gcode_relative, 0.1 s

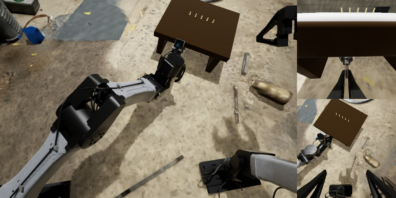R 277 -354 511, 50 -1 -87, -1 -100 1, 95. L 462 -218 225, 81 -50 -30, -52 -85 0, 10. Camera 58 -2 745, 38 -12 -92, -14 -99 7

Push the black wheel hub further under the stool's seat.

T1 G91 G1 X0.0 Y0.0 Z0.0 A0.0 B0.0 C0.0 S90.6
T2 G91 G1 X-0.5 Y-1.4 Z0.0 A-0.2 B0.2 C-0.8 S0.0
